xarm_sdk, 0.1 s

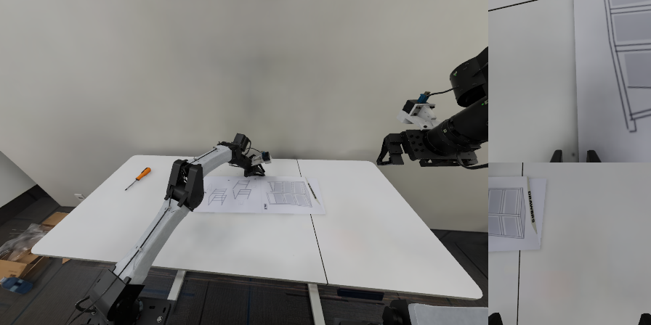R 282 -356 311, 48 -1 -88, -1 -100 1, 95. L 551 -27 29, 17 -72 -67, -97 0 -24, 18. Camera -65 -14 567, 79 10 -61, 9 -100 -4
right.set_servo_cartesian([282.4, -356.2, 311.3, 179.6, -28.8, -0.1])
right.set_gripper_position(850)
left.set_servo_cartesian([550.6, -27.3, 28.6, -160.2, -44.4, -104.0])
left.set_gripper_position(162)

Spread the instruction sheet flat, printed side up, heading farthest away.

left.set_servo_cartesian([552.4, -26.1, 19.1, -160.3, -44.3, -103.8])
left.set_gripper_position(156)
